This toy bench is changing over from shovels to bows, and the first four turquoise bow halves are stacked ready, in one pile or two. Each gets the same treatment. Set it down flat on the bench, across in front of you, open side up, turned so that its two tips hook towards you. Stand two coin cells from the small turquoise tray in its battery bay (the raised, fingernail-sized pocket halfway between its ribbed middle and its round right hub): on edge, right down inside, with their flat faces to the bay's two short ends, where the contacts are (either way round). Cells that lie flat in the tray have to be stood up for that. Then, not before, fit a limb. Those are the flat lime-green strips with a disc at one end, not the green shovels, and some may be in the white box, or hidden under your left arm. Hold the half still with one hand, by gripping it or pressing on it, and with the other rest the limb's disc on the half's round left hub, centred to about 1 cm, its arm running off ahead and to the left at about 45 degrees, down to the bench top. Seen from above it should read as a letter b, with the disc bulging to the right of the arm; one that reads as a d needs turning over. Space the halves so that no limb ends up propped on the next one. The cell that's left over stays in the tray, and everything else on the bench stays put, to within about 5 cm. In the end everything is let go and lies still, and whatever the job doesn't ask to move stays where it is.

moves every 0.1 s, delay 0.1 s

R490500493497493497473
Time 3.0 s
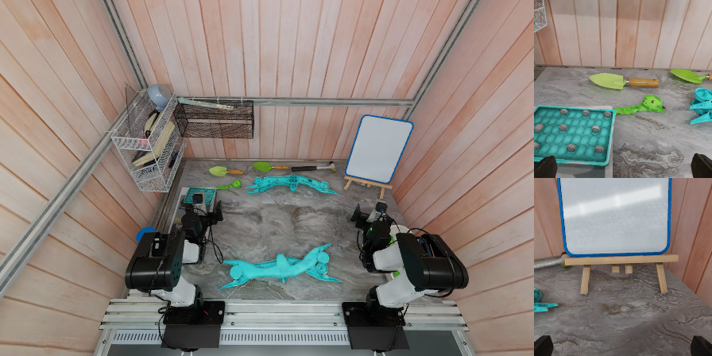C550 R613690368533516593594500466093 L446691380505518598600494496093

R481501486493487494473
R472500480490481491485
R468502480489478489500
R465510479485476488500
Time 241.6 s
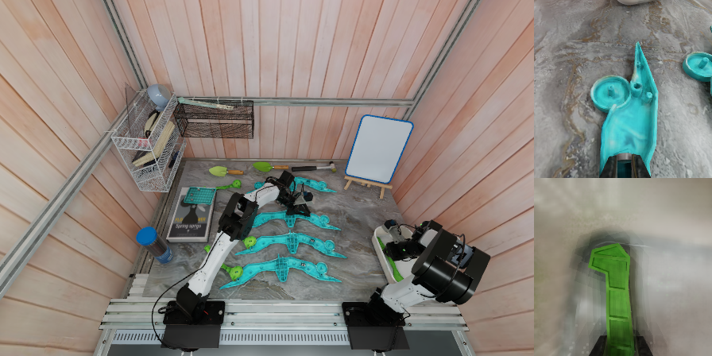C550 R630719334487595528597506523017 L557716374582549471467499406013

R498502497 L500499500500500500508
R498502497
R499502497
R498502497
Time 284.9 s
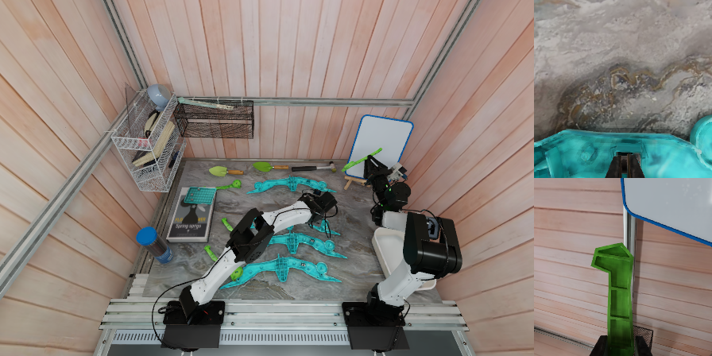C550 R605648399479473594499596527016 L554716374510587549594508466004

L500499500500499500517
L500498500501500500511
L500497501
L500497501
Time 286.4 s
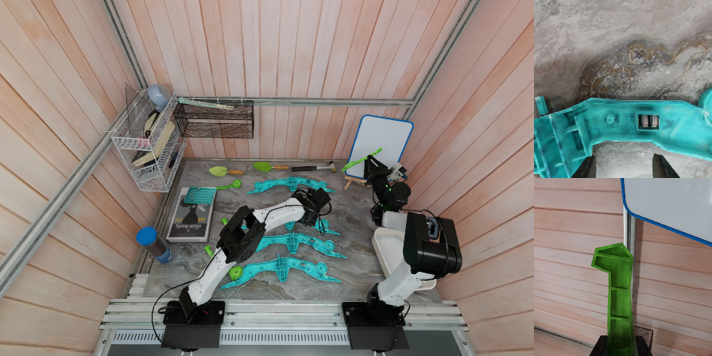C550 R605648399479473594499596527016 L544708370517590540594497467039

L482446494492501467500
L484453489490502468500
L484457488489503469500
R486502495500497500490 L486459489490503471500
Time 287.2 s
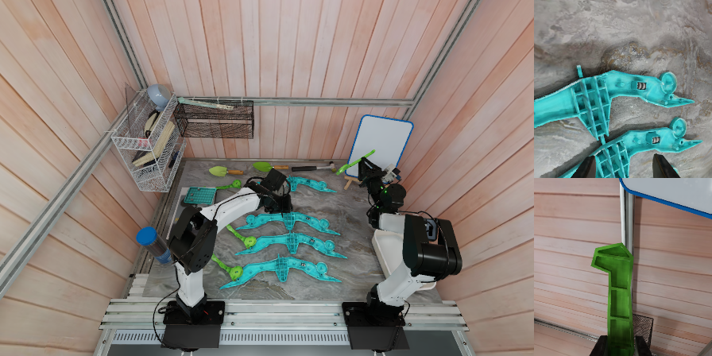C550 R595649397472474592497596526016 L528689367554580525584451477039

R459504484499489499490 L488463488493504477500
R458503484499489499490 L486462488494504477500
R457503483500489499490 L487461487494504477500
R458505484499489499490 L487463486494504478500
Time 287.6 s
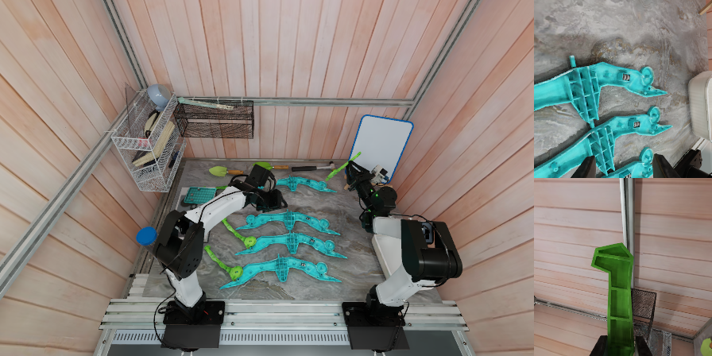C550 R581650393461475589494597525016 L521682365567572519575435483039

R458507484499489499490 L486462486494504478500
R458505484499489499490 L485462486494504477500
R459505484499489499490 L485462485494504477500
R459504484499489499490 L485461485495505477500
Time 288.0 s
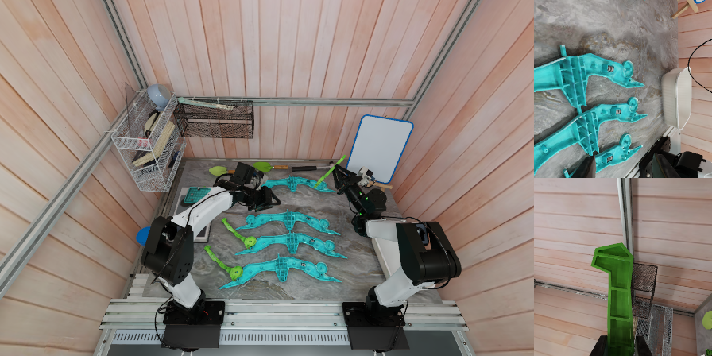C550 R569651389452476584492597523016 L516676364576563515565425489039

R458505484499489499490 L485460484495505477500
R459506484499490499490 L485461484495505477500
R459507484499490499490 L483461483495505477500
R459509485498490499490 L483461482495505477500
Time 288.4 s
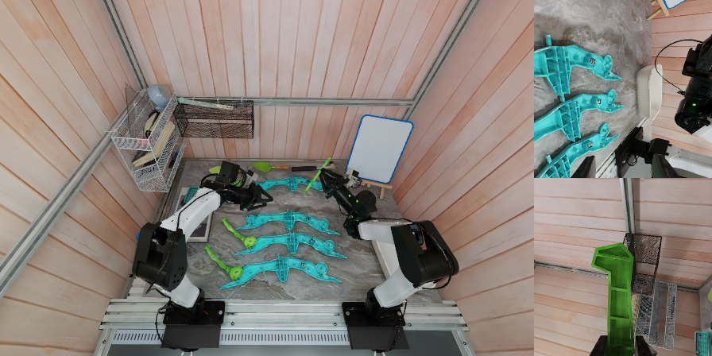C550 R554652384440476576489597521016 L508669363586549511550413497039

R461510486498491499490 L483461483495505478500
R460511487498491499490 L483460482495506477500
R460512489497491499490 L482460482495506477500
R461513491497491499490 L482462480495506477500
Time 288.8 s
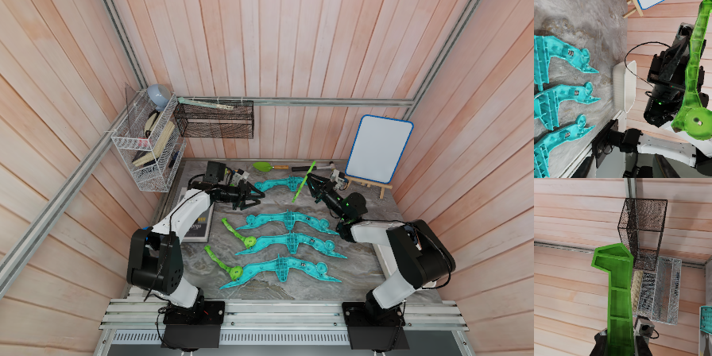C550 R540653378430477568487597519016 L502661361593535509535406504039

R460510492498491499490 L488469482497505482500
R459507493498492500490 L495475485499506487500
R461507494498492500490 L500479488501506491500
R472507497498495500490 L500482490502505493500
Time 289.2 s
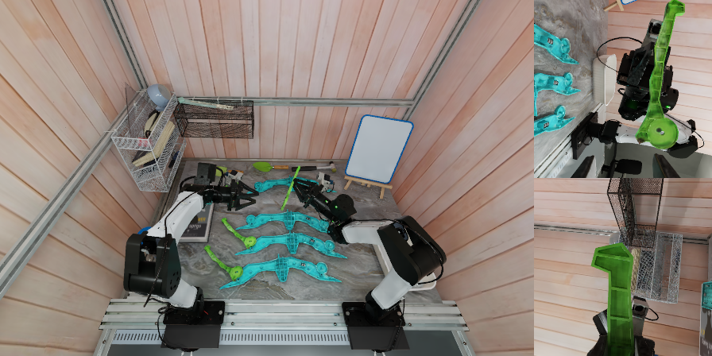C550 R527654374423478560485598516016 L499658359596526506525404509039

R478507500498496499490 L500483491503504494500
R480507500498497499490 L499483492503504494500
R479506500498496499490 L499485493503503495500
R479509500498497499490 L499488495503502496500
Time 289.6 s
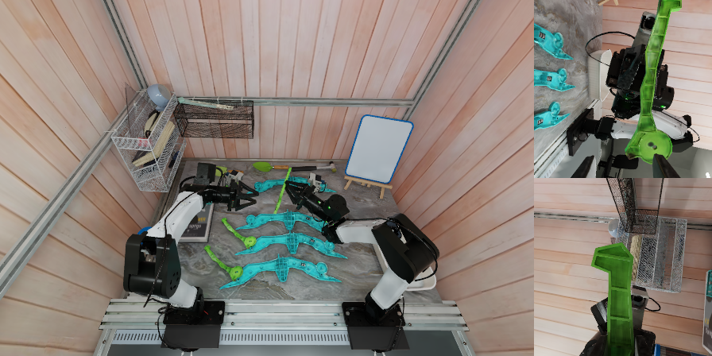C550 R521654372420478556484597516016 L499656358597523504522403508039

R483510501497497499490 L500491497502501498500
R485510502497498499490 L500496499
R487508502
R487507502498498499490
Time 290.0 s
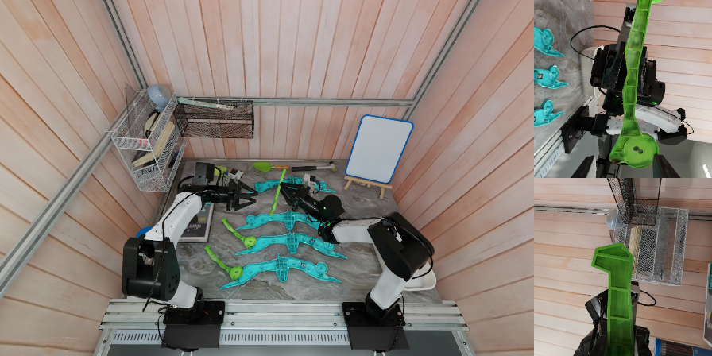C550 R518655371418478553484598515016 L499653357598520503520402507039

R486508502498498499490
R488508503498498499490
R490508503497499499490
R492508503
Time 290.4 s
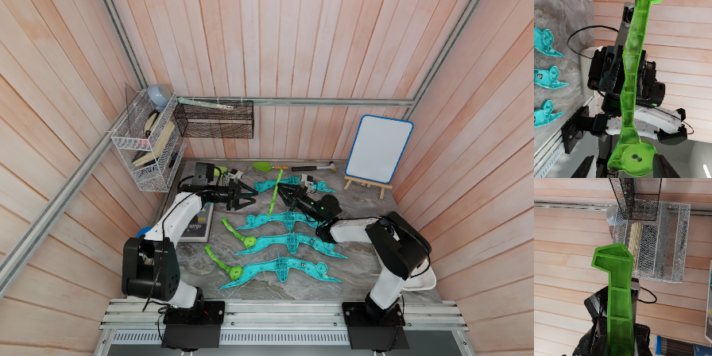C550 R515655370417478552483598514016 L499653357598520503520402506039

R493507504
R494507505
R495507505
R495508505
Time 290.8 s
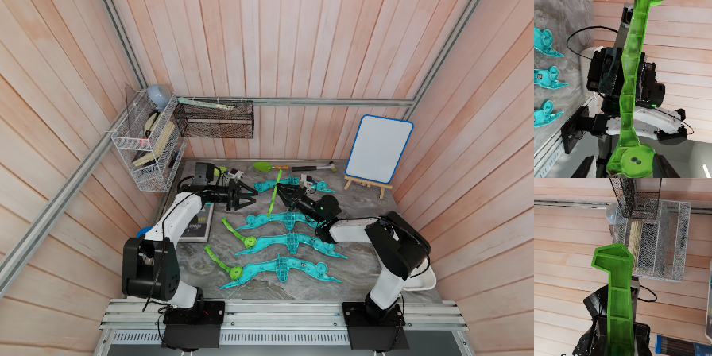C550 R515655370417478551483598514016 L499653357598520503520402506039

R496508504
R497506503
R499502501
R500499501
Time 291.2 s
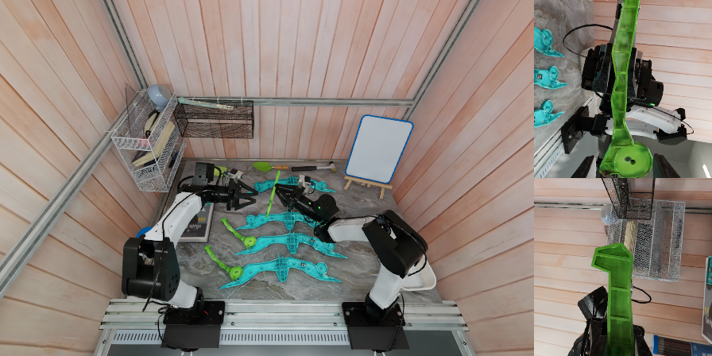C550 R513657371417480552484598512016 L499653357598520503520402507039

hold
hold
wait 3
L510503502501500500500
L519505504502499501500
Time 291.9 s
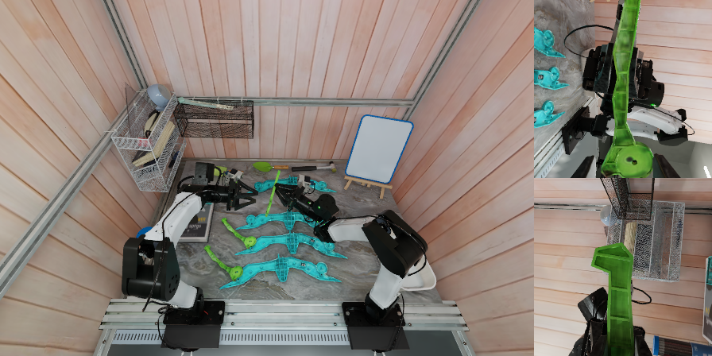C550 R513657371417480552484598512016 L499653358598521505520402506039

L521507504
L522508502501499501500
L518506503502498501500
L516506502
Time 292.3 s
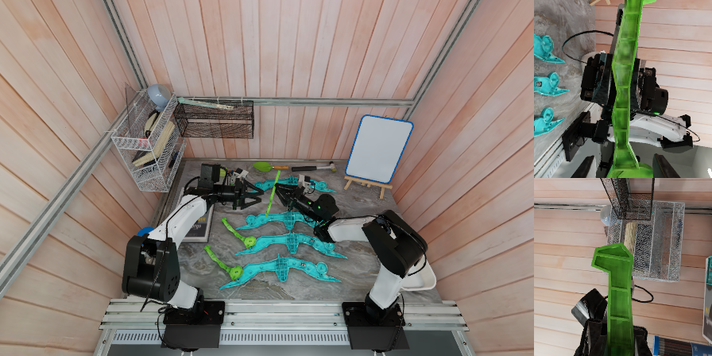C550 R513657371417480552484598512016 L505655359597522506521402505039

L514506501
L509505500
L509506500
L510507499
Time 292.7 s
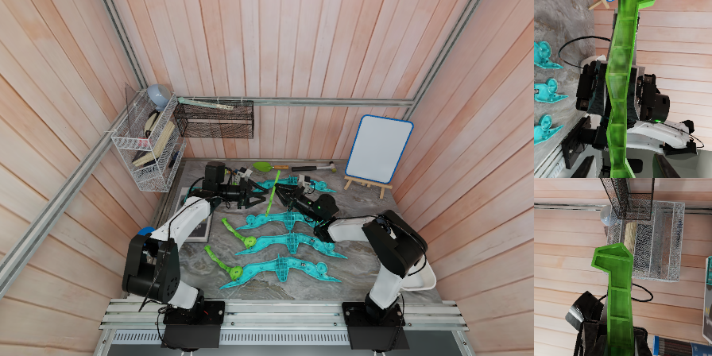C550 R513657371417480552484598512016 L508654360597521507521402503039

L512509498
L512511498
L508511498
L506511499
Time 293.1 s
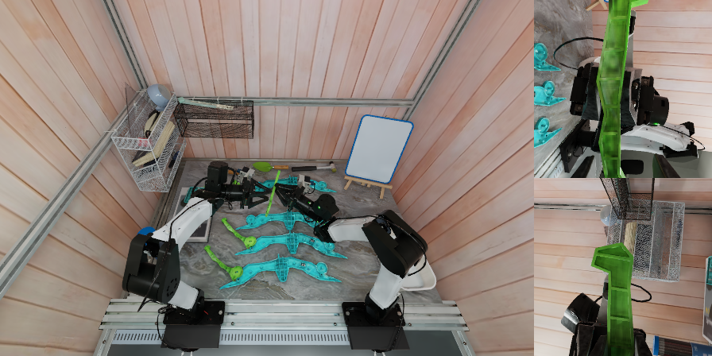C550 R513657371417480552484598512016 L510654360597521507521402502039

L504511499
L503512498
L504512498
L504512497
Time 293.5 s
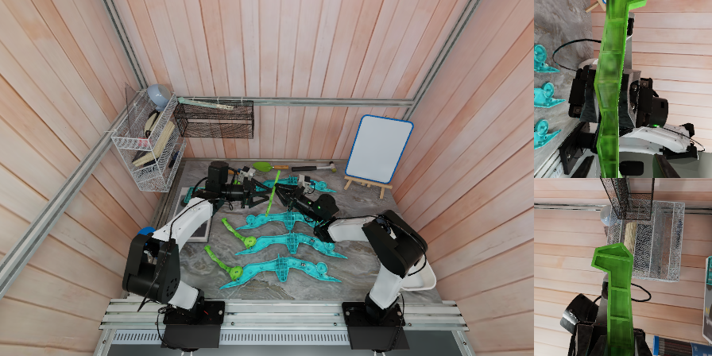C550 R513657371417480552484598512016 L511654360597521508521402502039

L503510498
L502506499
L500503500
hold
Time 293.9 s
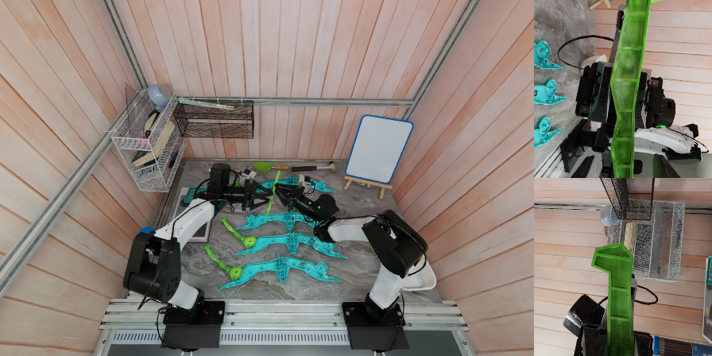C550 R513657371417480552484598512016 L512657359597522507522402504039

hold
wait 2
L500500500500500500460
L500500500501500500460
L500500500501500500482
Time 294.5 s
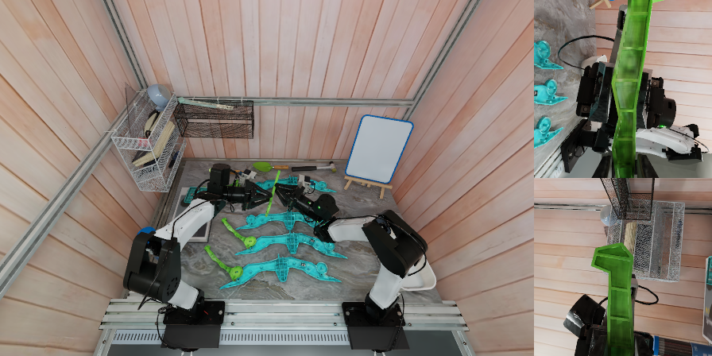C550 R513657371417480552484598512016 L512657359597522507522402505015

L500500500501500500485
L500500500501500500485
L500500500501500500485
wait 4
R500500500500500500521
R500500500500500500521
R500500500500500500517
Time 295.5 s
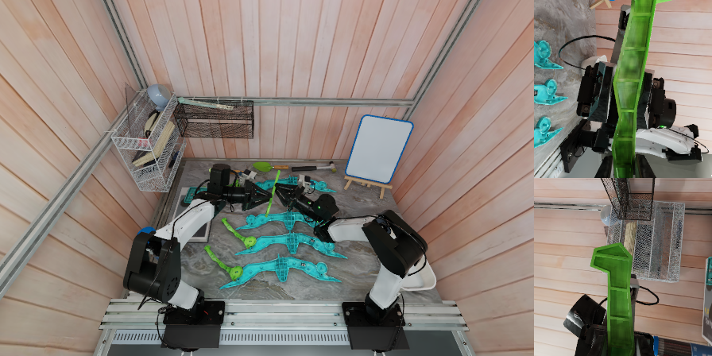C550 R513657371417480552484598512027 L511657359597522507522402504015

hold
L500498500
hold
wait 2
R510503494
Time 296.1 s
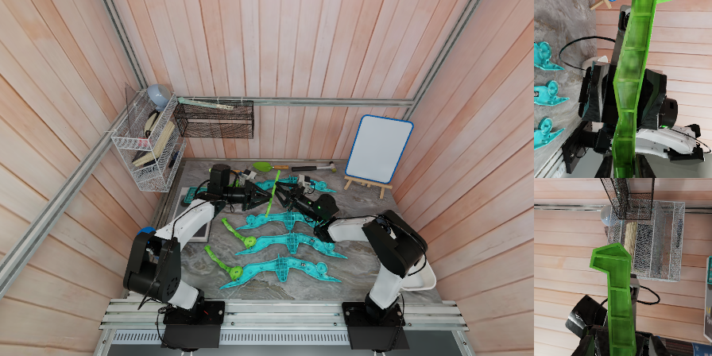C550 R513657371417480552484598511036 L511657359597522507522402503015

R520506488
R529509482
R534507479
R526508485500498493524 L495507502497496506490
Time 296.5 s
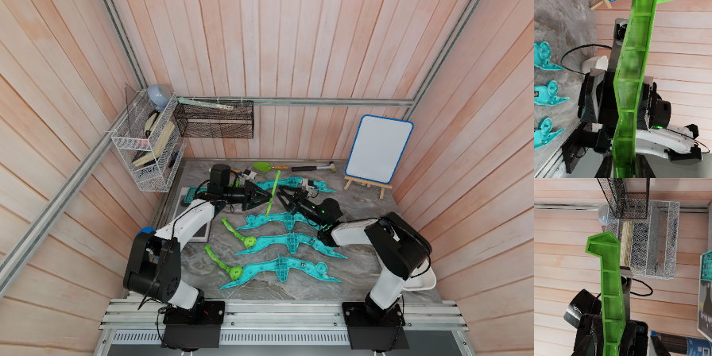C550 R519660367417482553485598511036 L511657359597522507522402504015

R516513490498497486524 L489515504495492513490
R507520495496496479513 L484522506494489518490
R504532496492496474500 L481525506494488521490
R503540498490496471500 L479529505493487523490
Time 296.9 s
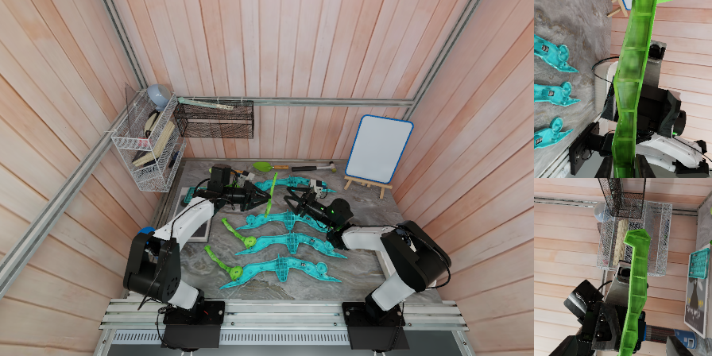C550 R524661365415492552498599511059 L509662361593535513534406511015

R504541500490497470500 L477530504493487524490
R505541499490497470500 L476529505493487524490
R506542498489497470500 L476529505493487524490
R508542497489497470500 L476529505493487525490
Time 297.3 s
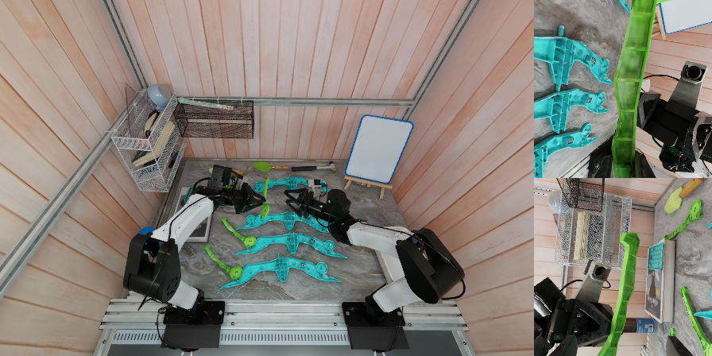C550 R524668366415518549523597505059 L503670363581555521551417522015

R510541496490497469500 L475531505492486525490
R511539495490498469500 L476533505491486525490
R512539495490498469500 L475535505490486525490
R513540496490499469500 L474535506490485525490
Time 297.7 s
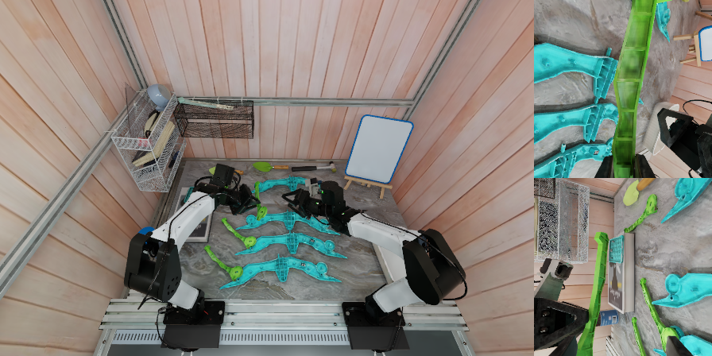C550 R525674367421542545547588500059 L498678365563573527565432533015

R513545494489499469500 L474533505490485525490
R513549492488499468500 L473532505490485525490
R515548492488499467500 L473531505490485525490
R515545493489499468500 L472531504490484525490
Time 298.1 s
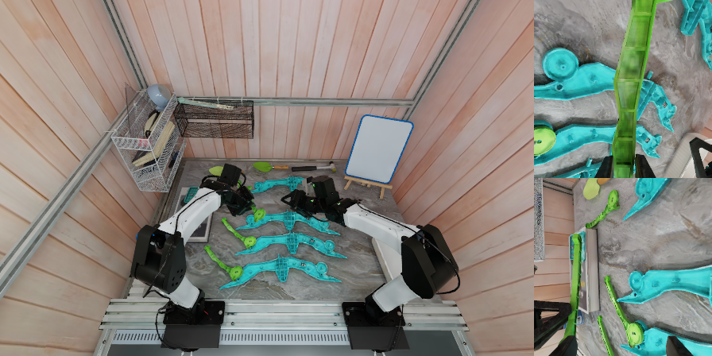C550 R526681367433561541566575496059 L493686368545585528573448545015

R516542493489499468500 L471531503490484525490
R517541492489499468500 L470530502490484525490
R518541491489499467500 L470530502490484525490
R520540491489499467500 L470529501490484526490
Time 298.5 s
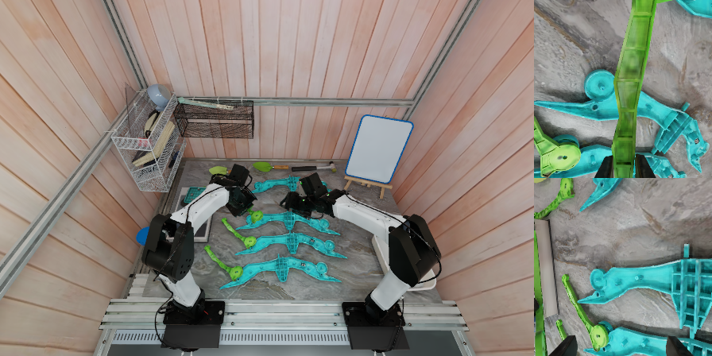C550 R526689368453581534585553493059 L486695370519595525575470559015

R521538490490499468500 L470528500491485526490
R521531490491500475500 L474520498493488520490
R521527490492500477500 L475517496493489519490
R519524491492500479500 L477514497494490517490
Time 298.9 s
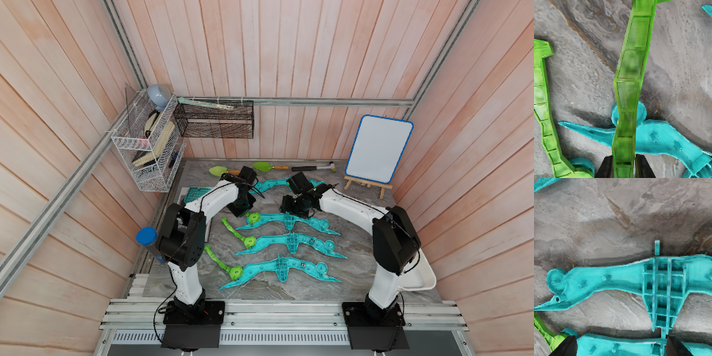C550 R528696368471591528594532492059 L481702372499598521572486568015

R516522492493500480500 L479514497493491517490
R515522491493500481500 L480514495493492515490
R516521490493500482500 L483510493494494512490
R516520491493501482500 L485506492496496509490
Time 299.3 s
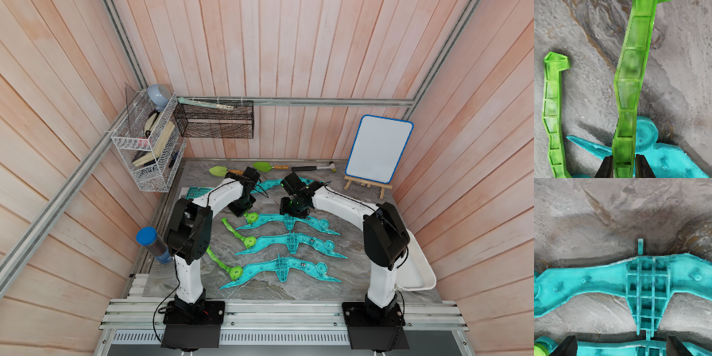C550 R529700368483595525598520492059 L478706374488598518568495573015

R516519492493501482500 L488503492496498507490
R516519491493501482500 L490503493496499506490
R517519491493501483500 L490503492496499506490
R517516490494501486500 L491503493496499506490
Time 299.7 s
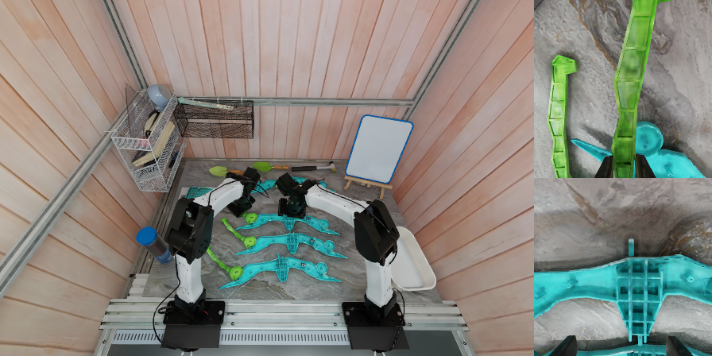C550 R529703368493597523599509492059 L477706373486597517567497574015

R516513490494501489500 L492503494497499505490
R514510491495501491500 L495503496498499503490
R512509492496501492500 L497501497
R512509492496501493500 L499501498
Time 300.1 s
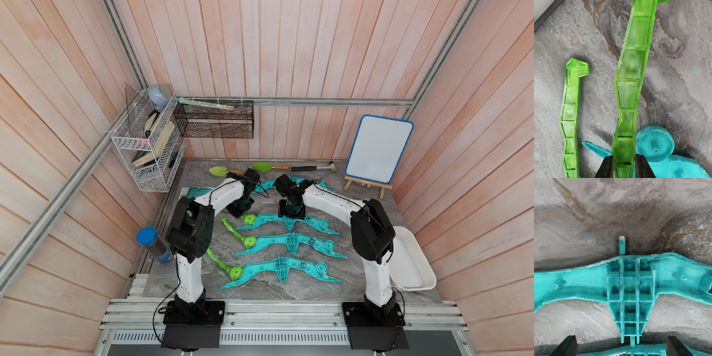C550 R530703368496598522600506492059 L476706372482597515567501575015

R511510492496501493500
R510509492496501494500
R507506494497501496500
R504502497
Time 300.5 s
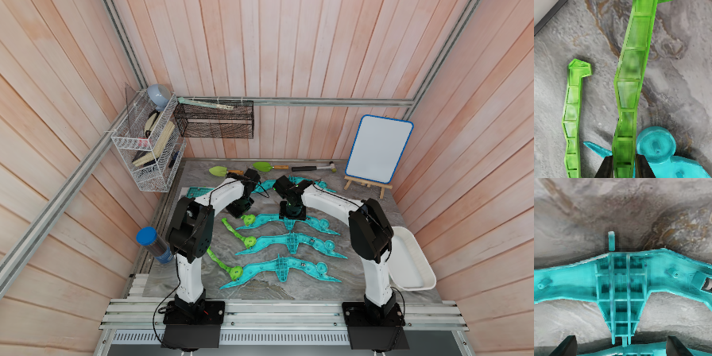C550 R532706366501598519600500492059 L475706372481597515566501575015

R502500499
hold
hold
hold
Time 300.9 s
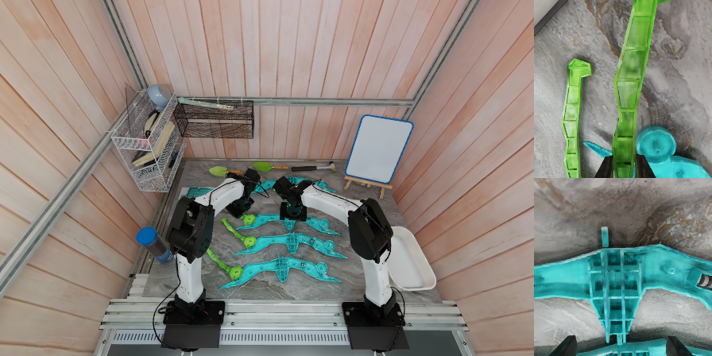C550 R533706366502598518600499491059 L475706372481597515566502575015

R498511499500500500509 L499505505499500500490
R496519497500499500509 L499508511
R496526496499498500505 L499511514499499500490
R496529495 L500508517
R497521497 L500502515
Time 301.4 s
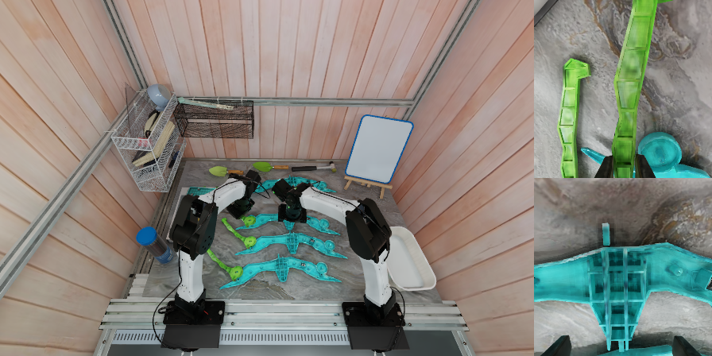C550 R532711365503598517600498492068 L476711373479597512566505575015

R497516499 L499500516502499498490
R497514499 L498501516
R498515499 L498503517501499499490
R499516497 L498504515
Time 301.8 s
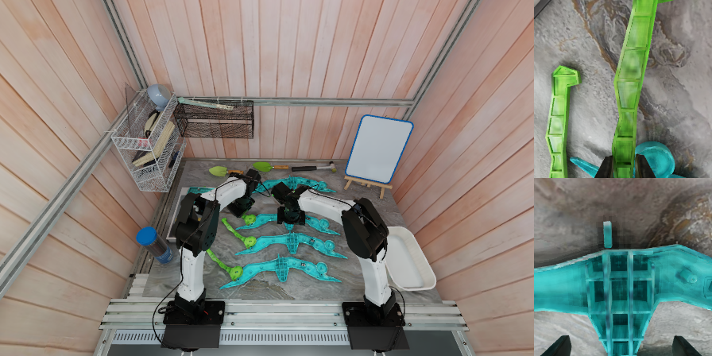C550 R531714365502598518600499492068 L475712375480597512565505576015

R500516497 L499503515500499499490
R499515497 L498502514
R499514498 L498501514
R500512497 L497500509
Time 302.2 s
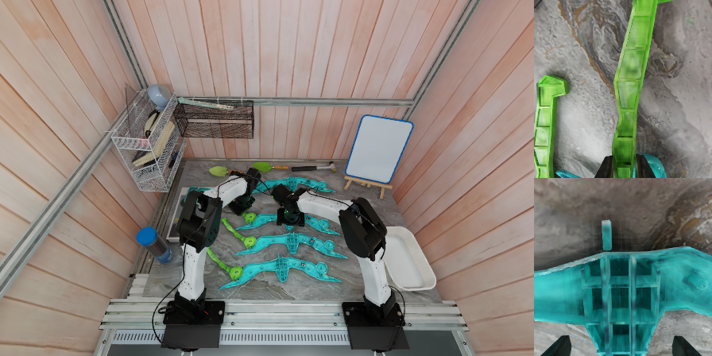C550 R531717365502598518600499492068 L476714379479597511564505576015

R500509497 L498499507
R501508496 L499498505
R500507497 L499498505
R501507497 L499498505
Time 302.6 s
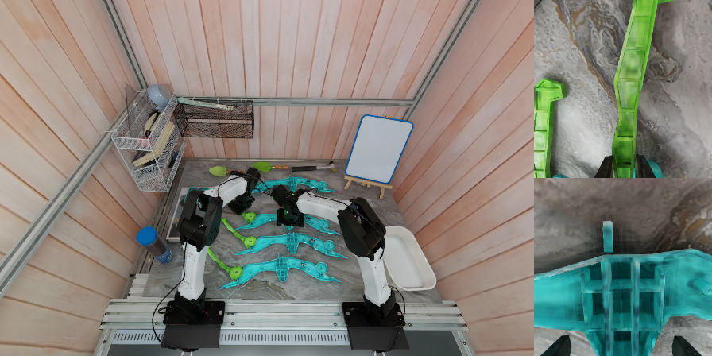C550 R531717366502598518600499492068 L475714379479597511564505577015

R501506497 L499498505
R500504497 L499498505
R499502498 L499499502
hold
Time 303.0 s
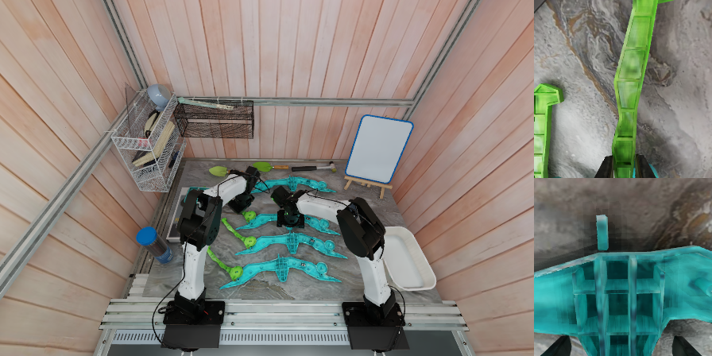C550 R531719365502598518600499493068 L475713381480597512564504576015

hold
hold
hold
hold
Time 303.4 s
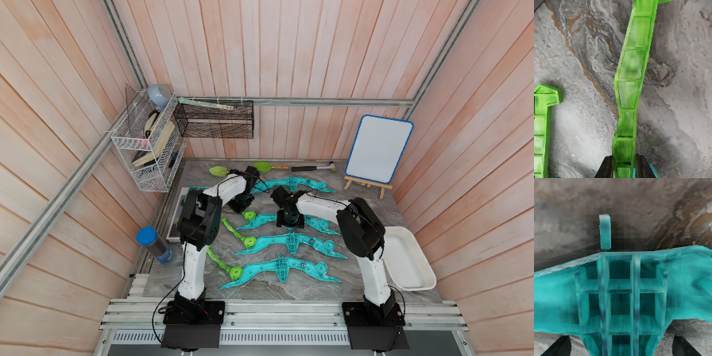C550 R531719365502598518600499493068 L475713380480597512565504576015

R500500500500500500487 L500501500
R501500500500500500487
R501500500500500500493 L500501500
L500502500
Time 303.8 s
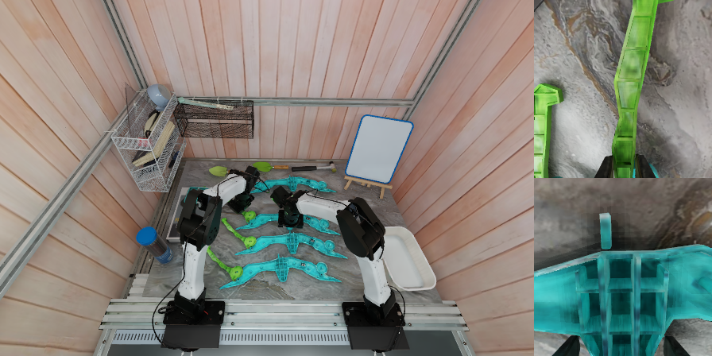C550 R531719365502598517600499493056 L475713380480597512565504576015

L500502500
L500502500
R500499501501500500494 L500506500
R500499501501500500494 L500509500
L500511500
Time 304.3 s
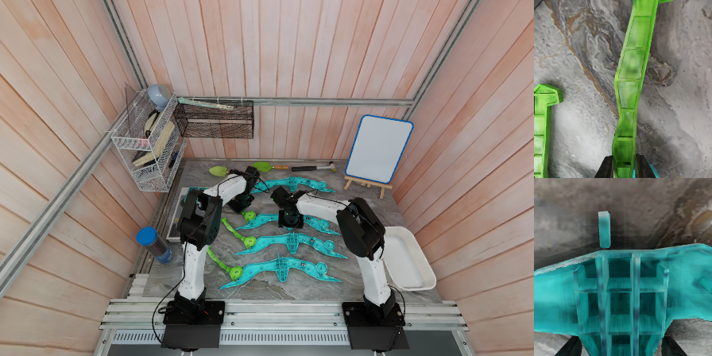C550 R531719365502598517600499493050 L475714380480597512565504576015

R500499500500500500494 L500512499
R500498500500500500494 L500512500
L500512500
L500510500
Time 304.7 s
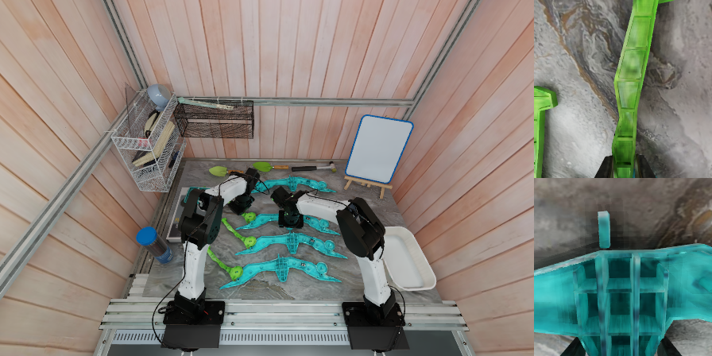C550 R531719365502598517600499493047 L475717380480597511565504576015

R500499500500500500491 L500508499
R500499500500500500491 L500507500
R500499501501500500492 L500506499
R500499501 L500505499
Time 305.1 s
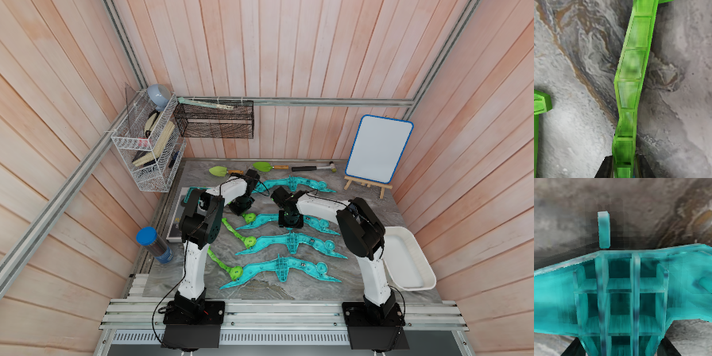C550 R531719365502598517600499493047 L475718380480597512565504576015

L500504499
L500504499
L500504499
L500503499
